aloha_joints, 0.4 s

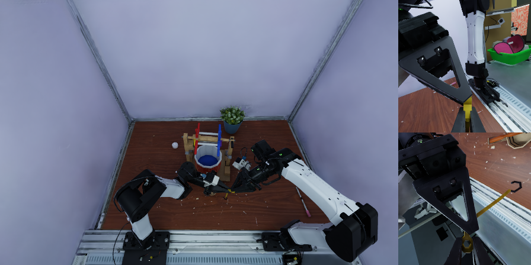R joints 27 77 67 -70 -56 27, 148 -73 228, -30 77 -57, -6 -61 -79, 16. L joints -43 101 36 74 71 2, 152 -50 209, -40 -92 6, -90 38 -19, 8. Camera -104 50 895, 64 3 -77, 1 -100 -3
[-0.750, 1.771, 0.625, 1.297, 1.234, 0.043, 0.08, 0.466, 1.349, 1.165, -1.227, -0.969, 0.474, 0.17]

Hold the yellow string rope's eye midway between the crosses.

[-0.752, 1.766, 0.619, 1.302, 1.228, 0.046, 0.00, 0.467, 1.345, 1.162, -1.225, -0.953, 0.484, 0.29]
